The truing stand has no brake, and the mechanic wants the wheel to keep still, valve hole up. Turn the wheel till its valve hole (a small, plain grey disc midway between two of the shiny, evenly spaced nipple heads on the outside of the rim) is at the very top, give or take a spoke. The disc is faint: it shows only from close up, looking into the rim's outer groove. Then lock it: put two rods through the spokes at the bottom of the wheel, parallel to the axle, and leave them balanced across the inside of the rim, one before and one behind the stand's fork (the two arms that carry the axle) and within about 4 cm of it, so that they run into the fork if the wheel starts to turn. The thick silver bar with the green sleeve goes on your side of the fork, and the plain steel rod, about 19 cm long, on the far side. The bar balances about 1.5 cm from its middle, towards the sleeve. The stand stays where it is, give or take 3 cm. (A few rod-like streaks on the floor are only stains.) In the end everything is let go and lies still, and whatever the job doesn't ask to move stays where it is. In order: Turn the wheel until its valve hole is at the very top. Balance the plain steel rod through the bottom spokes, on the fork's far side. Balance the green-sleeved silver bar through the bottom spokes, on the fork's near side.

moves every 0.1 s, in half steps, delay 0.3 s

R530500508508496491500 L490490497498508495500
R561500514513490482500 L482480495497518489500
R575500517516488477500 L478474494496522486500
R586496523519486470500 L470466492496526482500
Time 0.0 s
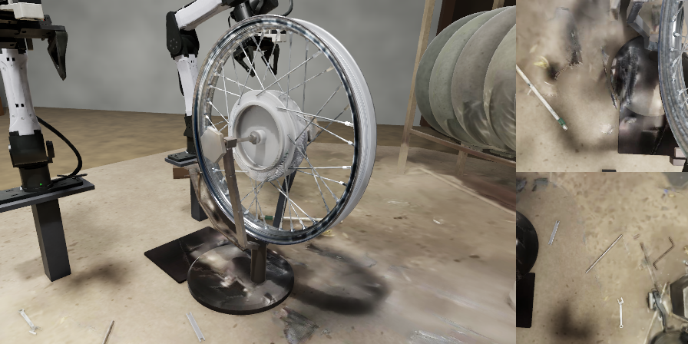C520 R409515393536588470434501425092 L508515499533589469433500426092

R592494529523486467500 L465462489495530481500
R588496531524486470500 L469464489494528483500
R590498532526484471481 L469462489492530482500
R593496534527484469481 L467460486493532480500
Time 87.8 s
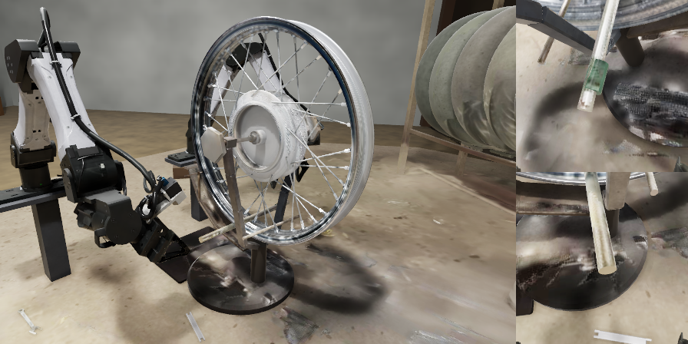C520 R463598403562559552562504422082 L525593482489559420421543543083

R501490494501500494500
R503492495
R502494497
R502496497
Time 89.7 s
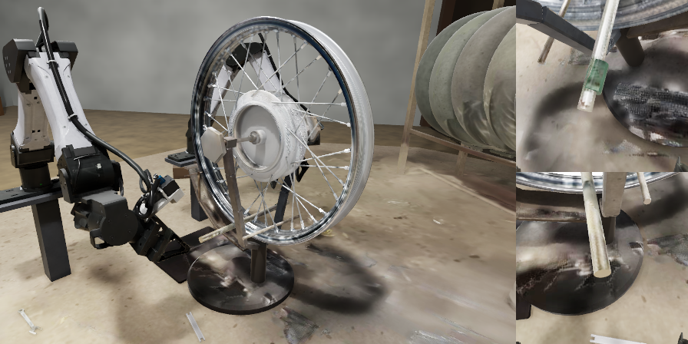C520 R463596402564556553562502422082 L525593482489559420421543543083

hold
hold
hold
hold
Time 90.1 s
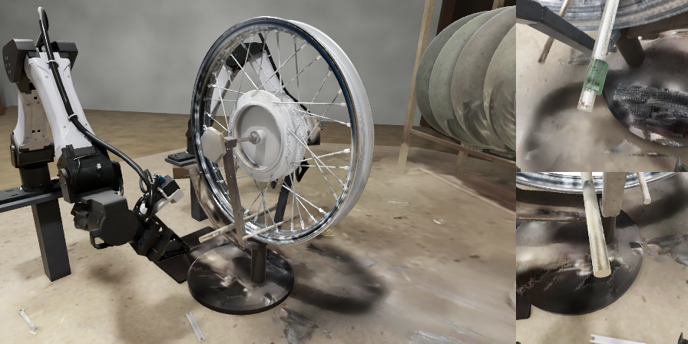C520 R463596402564556553562502422082 L525593482489559420421543543083

hold
hold
hold
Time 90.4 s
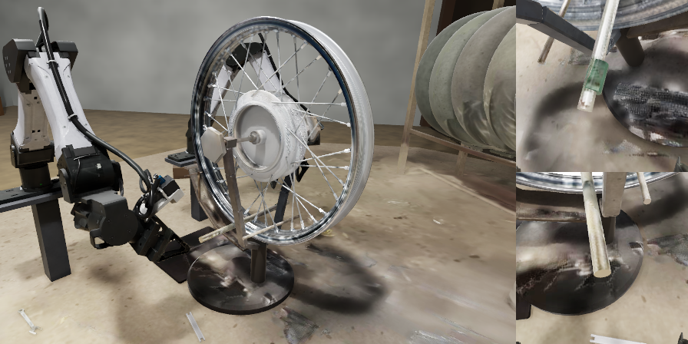C520 R463596402564556553562502422082 L525593482489559420421543543083

hold
hold
hold
hold
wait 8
done
